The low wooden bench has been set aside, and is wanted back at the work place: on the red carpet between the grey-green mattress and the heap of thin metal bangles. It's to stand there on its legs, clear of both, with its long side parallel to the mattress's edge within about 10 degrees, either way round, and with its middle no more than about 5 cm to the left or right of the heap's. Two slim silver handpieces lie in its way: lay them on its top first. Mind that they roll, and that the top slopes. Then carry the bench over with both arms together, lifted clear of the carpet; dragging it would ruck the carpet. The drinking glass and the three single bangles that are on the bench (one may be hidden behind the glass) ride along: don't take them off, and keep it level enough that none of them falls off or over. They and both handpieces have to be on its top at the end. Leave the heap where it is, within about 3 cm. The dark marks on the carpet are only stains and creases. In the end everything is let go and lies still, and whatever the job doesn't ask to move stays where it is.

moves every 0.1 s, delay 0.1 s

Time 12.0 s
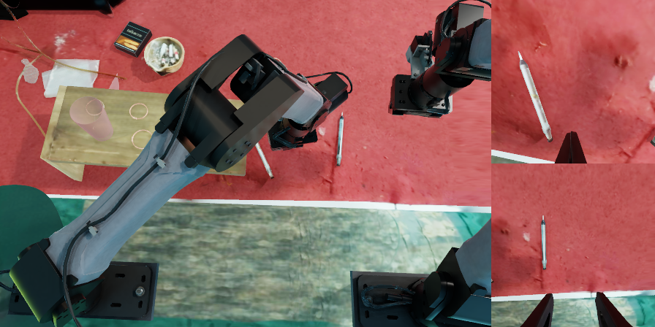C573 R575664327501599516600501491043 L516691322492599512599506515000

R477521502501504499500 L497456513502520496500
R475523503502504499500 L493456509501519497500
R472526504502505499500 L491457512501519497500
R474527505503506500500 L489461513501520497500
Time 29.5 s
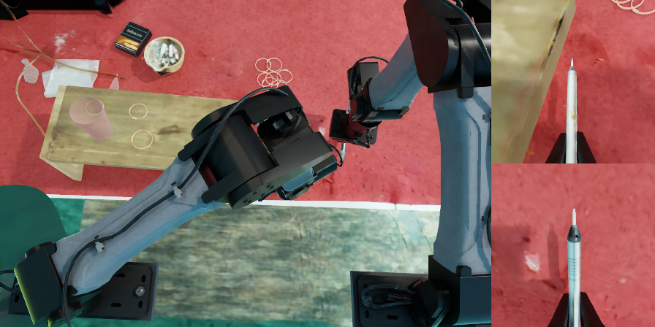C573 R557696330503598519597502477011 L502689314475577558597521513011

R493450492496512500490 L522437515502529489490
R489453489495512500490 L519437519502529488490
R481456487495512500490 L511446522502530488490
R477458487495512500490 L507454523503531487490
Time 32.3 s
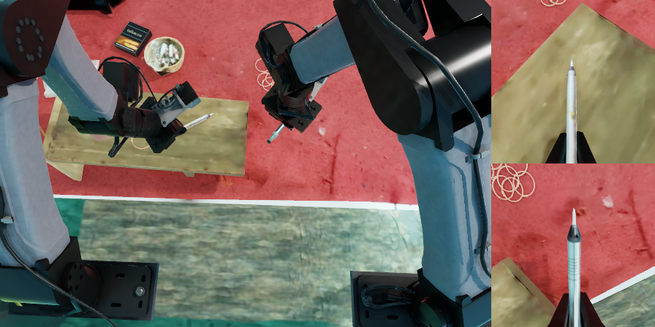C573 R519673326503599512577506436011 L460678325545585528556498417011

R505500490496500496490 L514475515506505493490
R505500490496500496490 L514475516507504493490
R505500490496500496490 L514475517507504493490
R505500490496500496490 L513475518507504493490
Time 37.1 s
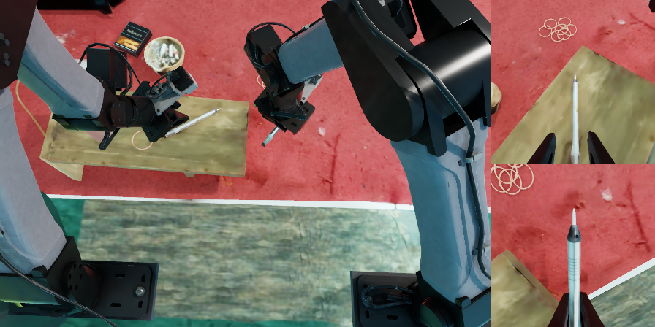C573 R515671324505599511577503436011 L462664325551578536554503416033

R485508490497508499490 L482496457493492501500
R482509489496509499490 L480493454495490501500
R477508489497509499490 L475491461497490502511
R476507489497510500490 L472491466499489502511
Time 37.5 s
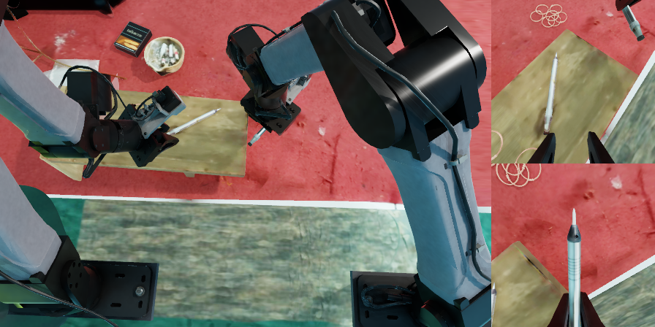C573 R507672323505599510574503433011 L457661311549580535560498420038

R479507489497510499490 L471493472500490502505
R480507489496510499490 L466497475499491502510
R481508488496510499490 L462500478499493502510
R481508488496510499490 L461501479498494502505
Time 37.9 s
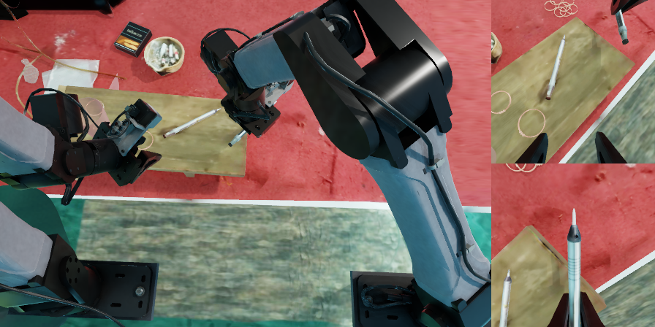C573 R498671322505599510570504429011 L446657306543579544571501429053

R480508487496510499490 L462504473496496501510
R480508487495510499490 L466506468494498500510
R480509487495511499490 L466507467493498499506
R480509487495511499490 L467506470494499498509
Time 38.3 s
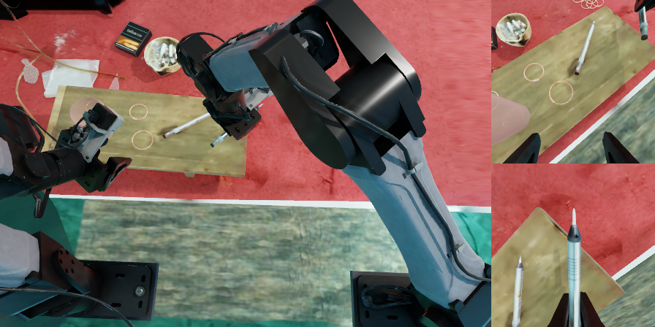C573 R489671321505599510565504424011 L430656301536579549578503437063

R480510486495511499490 L466504475495499498509
R480510485495510499490 L467503476495499498505
R480510485494510499490 L471507475494499496500
R481511485494510499490 L473511476493498495500
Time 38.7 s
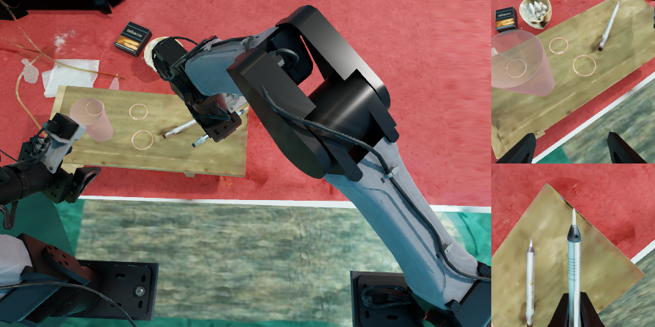C573 R480671320505599510560505420011 L414655298529580553582507444072

R483511486494510499490 L477515477493498493500
R487512485494509498490 L480522481493498492500
R490512485494508498490 L481526485493497492500
R492512485494507499490 L481529488494496492500
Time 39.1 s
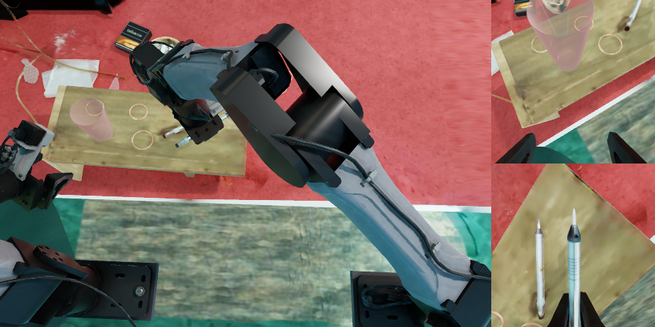C573 R472672319505599509555505416011 L399660296525580554586507449072

R496512487494506499490 L480529490494495492500
R498511488494506499490 L478531491495494493500
R498511489494505499490 L478531493495494493500
R500511489494504499490 L482534494495495492500
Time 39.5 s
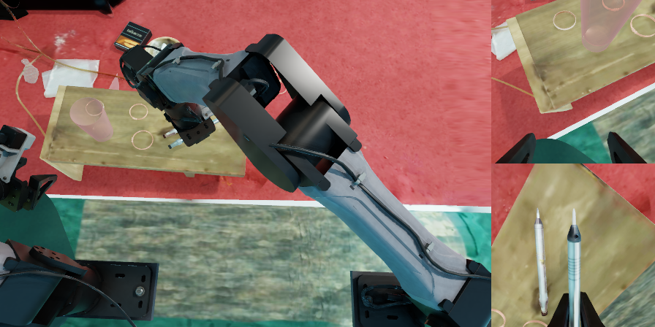C573 R470672318506599509552504415011 L387667297522581555589507455072

R502511488494503499490 L487534496495495493500
R504511488494503499490 L493532496495496492500
R504511489494502499490 L501525493495496493500
R503511490494502500490 L504524495495496493500
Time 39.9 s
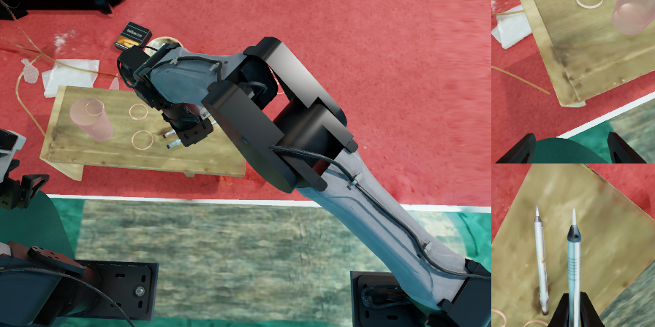C573 R470673318506599508551504414011 L381673299521581555590506457072

R503511490495502500490 L508524496496497494500
R503510490495502500490 L509526498496497494500
R503510490495502500490 L510525498496498494500
R503510490495502500490 L510522499496498495500
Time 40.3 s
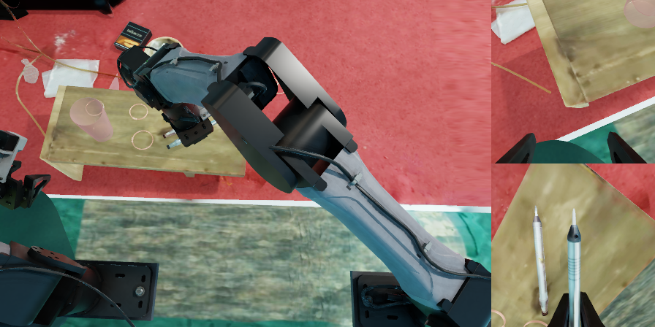C573 R470673318506599508551503414011 L381676300521580556591504460072

R503510490495502500490 L510519499496499495500
R503510490495502500490 L512519498496499495500
R503510491495502499490 L512520497496499495500
R504509492496501499490 L513521498495499495500
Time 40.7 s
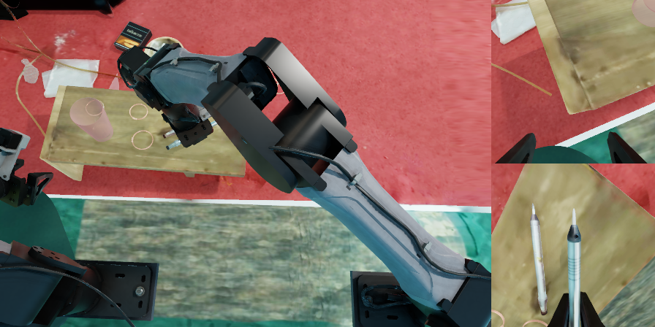C573 R470674317506600506550502414011 L381678301520580556591505460072

R503506495 L513519496495499495500
R501501498 L511517495495499495500
L510515493495499495500
L510515492495499495500
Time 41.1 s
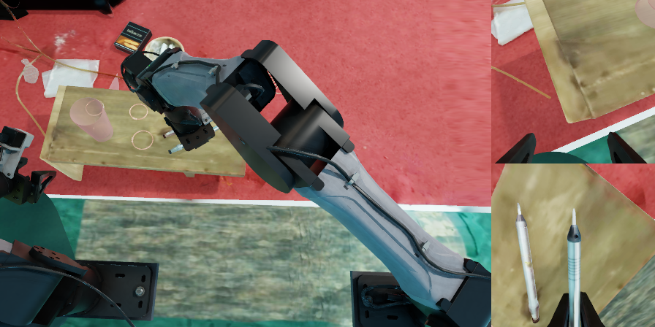C573 R470675316507600504550500414011 L381679303520580556591505460072

L512516491495499495500
L512516491495499495500
L512516491495499494500
L513516490495499494500
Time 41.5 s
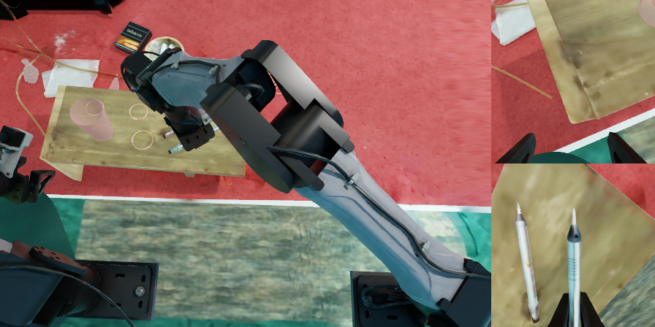C573 R470675315506600503550500414011 L381679303520580557591506460072

L513515490495499494500
L513515490495499494500
L513515490495499494500
L513515490495499494500
L513515490495499494500
L513515490495499494500
L511512491495499495500
L506507494496499497500
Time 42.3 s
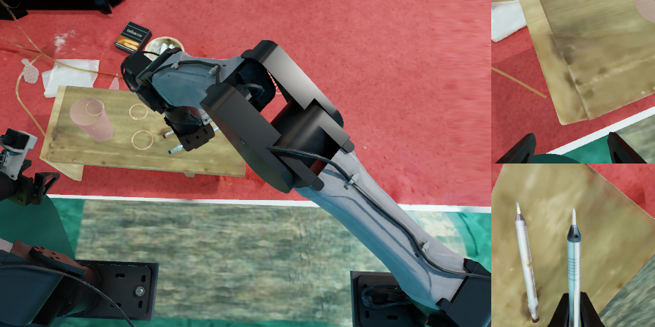C573 R470675315506600503550500414011 L383682301523580555592501460072

L503503496497500498500
L502503497
L503503496
L504503495497500498500
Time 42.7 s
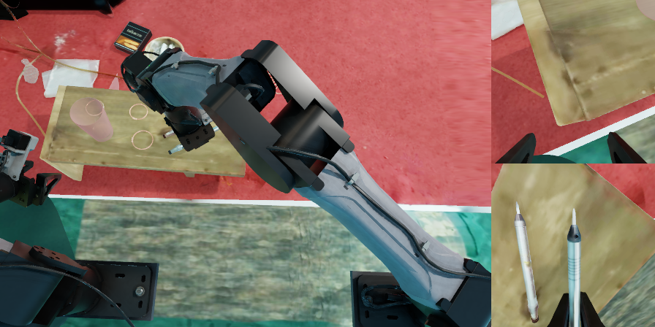C573 R471675315507600503550499414011 L382682302522580555592502460072

L506503495497500498500
L506503495497500498500
L506503495497500498500
L506503495497500498500
L506503494497500498500
L506503495497500498500
R499504500 L506505496497500498500
R498510500 L507506497497500498500
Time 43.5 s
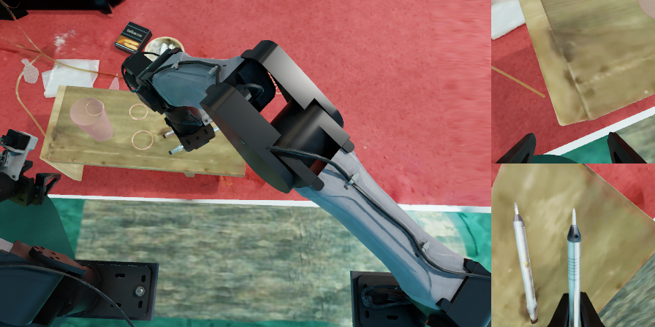C573 R471676315507600503550499414011 L382682302522581555592502461072

R498514500 L507511500498500498500
R497520499 L507513504
R496520500 L505516507
R493516503 L500516512
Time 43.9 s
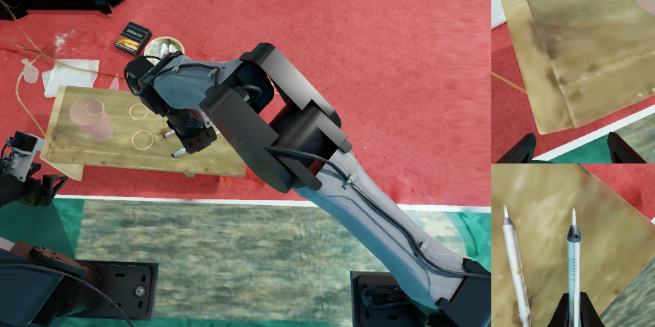C573 R473679314509600501550496413011 L386686301526581553592496460072

R490511506503500503490 L496515514501500503500
R487507508504500504490 L495515515501500504500
R486505509504500504514 L496514514501500504500
R486504509504500504505 L497514514501499503500
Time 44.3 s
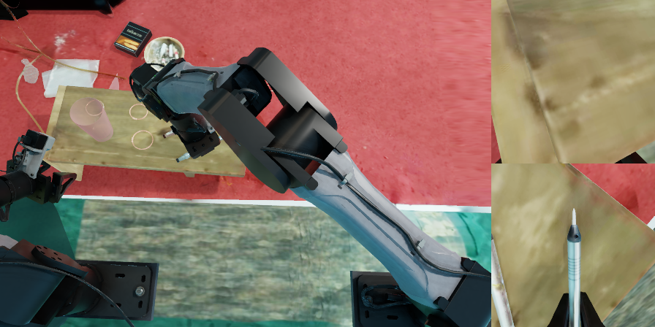C573 R473682313511599500550495413012 L388691305526581552591496460072

R486501508504500504520 L496511511501499503500
R488500507503500504513 L495508509501499503500
R489496506503500504509 L493504507501499504500
R489490506503500504500 L493502506501500504500
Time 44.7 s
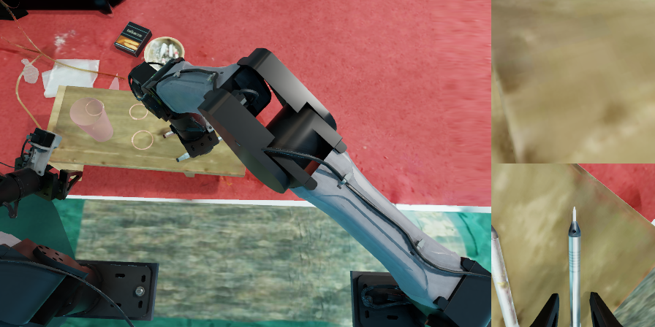C573 R473681313510600500550495413032 L388694307526581552592496460072

R491478507504499504500 L493501505501500503500
R492466507504499505500 L494501504501500503500
R498461510507496509500 L495501504501500503500
R499457517511493514500 L496501502
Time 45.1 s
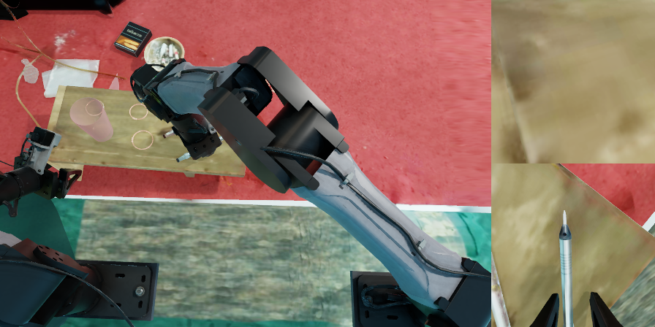C573 R476679311512599499550493413032 L388694307526581552592497461072

R502464523516489520500 L496501502
R502474532520487525500 L496501502
R503481537522485527500 L496501502
R499482540524483529500 L496501502
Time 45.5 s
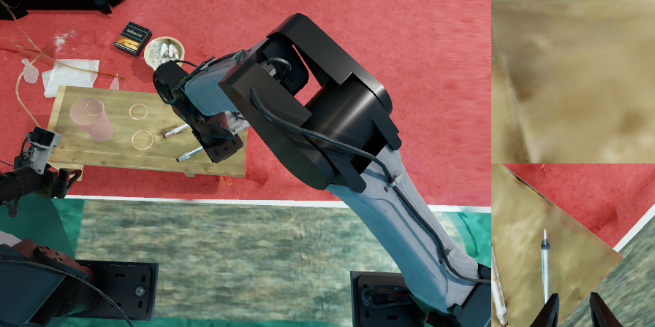C573 R488675309499600506557505418032 L388694307525581553592497461072

R494479543526482530508 L496501502
R492475544527481531508 L496501502
R491474546528481531519 L497501502
R493474546529481531515 L498501502
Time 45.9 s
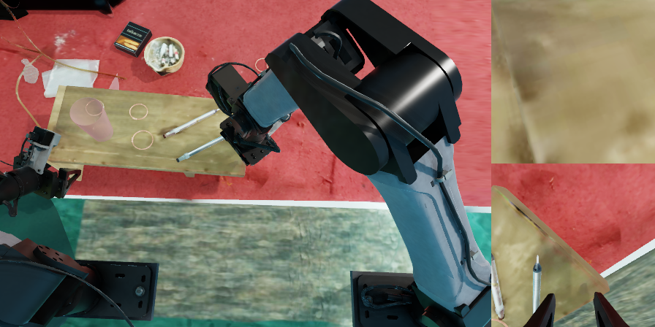C573 R497677312481597514563523426047 L387694308524581553592498461072

R494474546530481530522
R495473545531480530515
R496472545531480530523
R499476542531480529516
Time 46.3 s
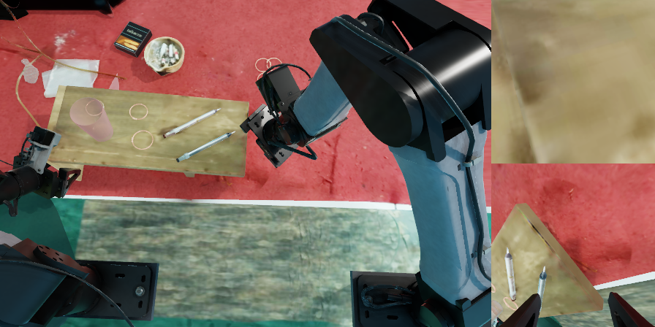C573 R503676318457587524562547438076 L387694308524581553592499460072

R502483536530479527516
R506489528529479525508
R502493525529479524500
R498494524530479524500
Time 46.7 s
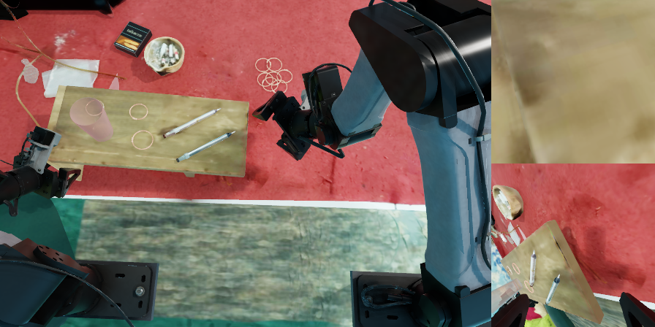C573 R509679324437572529556568453091 L387694308524582553592499460072

R491499525531479524500
R487500529532479525500
R484499530532480524500
R483498527531482522500
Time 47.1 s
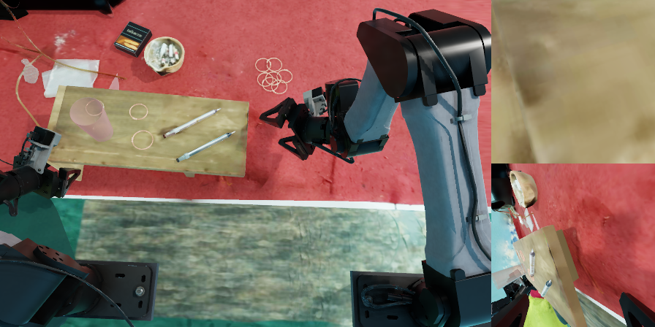C573 R509687327420554528546584469091 L387694308524581553592499460072

R477495523527485517500
R472493520524488513500
R469490519520492509500
R467489517517494507500
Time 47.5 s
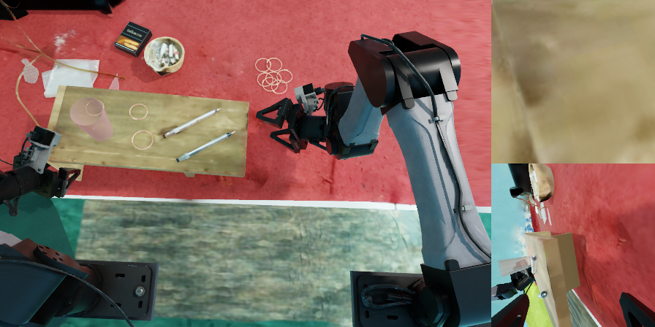C573 R503692333412540527537592485091 L387694308524581553592499460072

R470489513513495506500
R476491513512497505500
R481492515511499504500
R484493515511500504500
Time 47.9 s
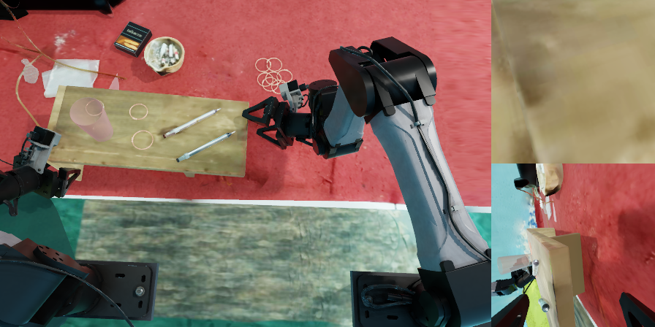C573 R497692333411538524536593487091 L387694308524581553592499460072

R485493514511500503500
R486493514512500503500
R488491513512500503500
R488491513512500503500
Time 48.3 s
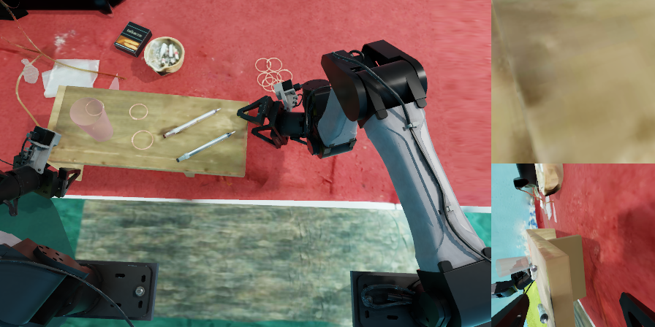C573 R494693334410538524535593487091 L387694308524581553592499460072

R487491513512500503500
R488491514512500503500
R490491513512500503500
R492490512512500503500
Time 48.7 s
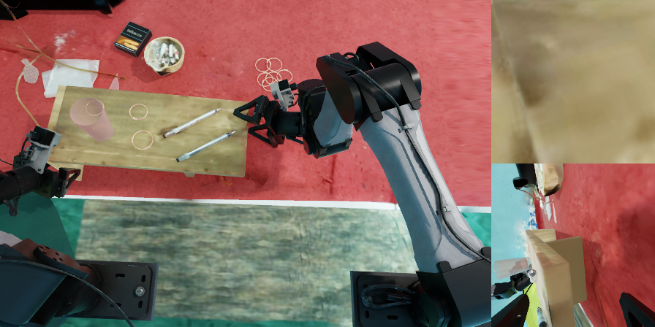C573 R492694335410537524535593487091 L387694308524581553592499460072

R494490511512500502500
R494490510512500502500
R494489510512500503500
R494489510512499503500
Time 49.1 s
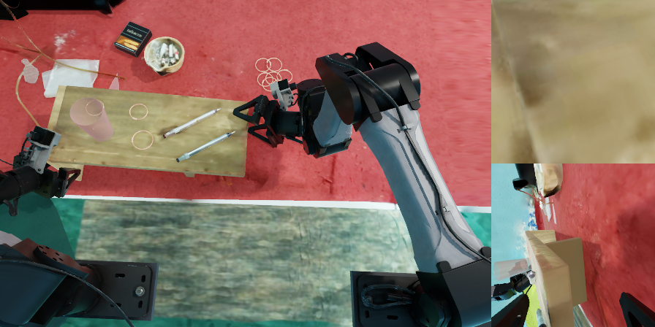C573 R492694335411538525535593486091 L387694308524581553592499460072

R493489510512499503500
R493489510512499503500
R493489510512499503500
R493489510512499503500
R493489510512499503500
R494489509511499503500
R496490507510500502500
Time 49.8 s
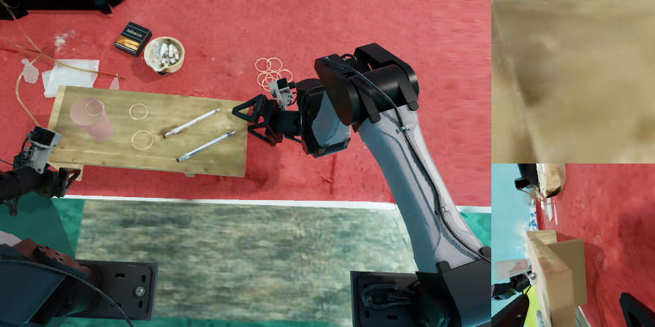C573 R491693336410536525534593490091 L387694308524581553592499460072

R498491506508500502500
R499493505507500501500
R499494505506500501500
R499494504506500501500
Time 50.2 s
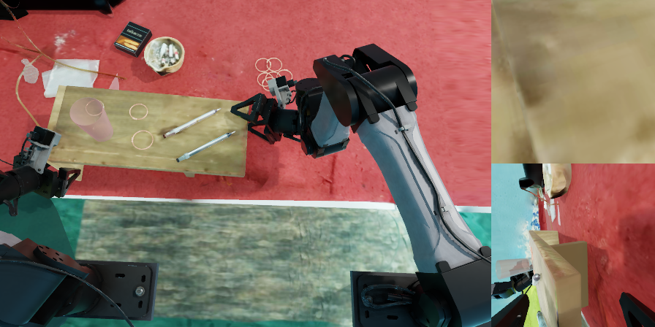C573 R491692337410535526534594492091 L387694308524581553592499460072

R499494504506500501500
R499494504506500501500
R499494504505500501500
R499495504505500501500
R500495504505500501500
R500496503504500501500
R500496503504500501500
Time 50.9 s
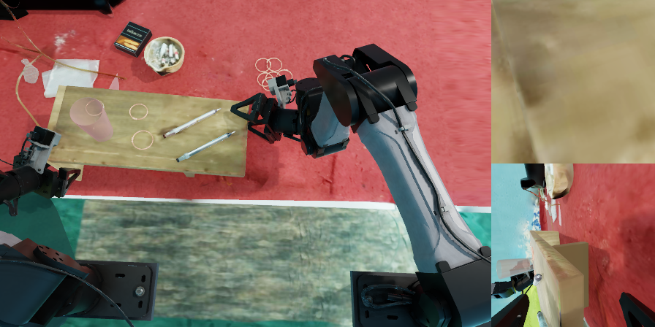C573 R491692337410534526533594493091 L387694308524581553592499460072

R500496503504500500500
R500496503504500500460 L500500500500500500460
R500496503504500500460 L500500500500500500460
R500496503504500500460 L500500500500500500460
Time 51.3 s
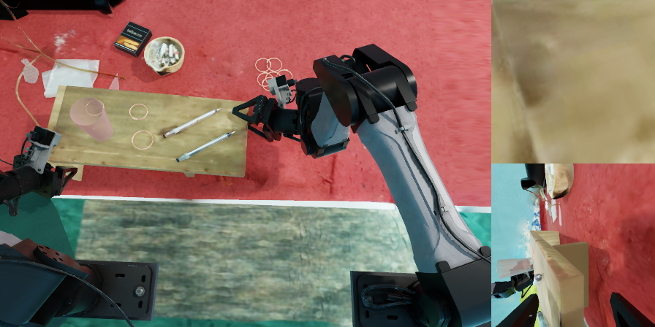C573 R491692337410534526533594494047 L387694308523582553592499461032

R500496503504500500460 L500500500500500500467
R500498502503500500460 L501500500501501500469
R502503501500501498470 L501500499501502500470
R502503501500501498470 L501500500501502501470
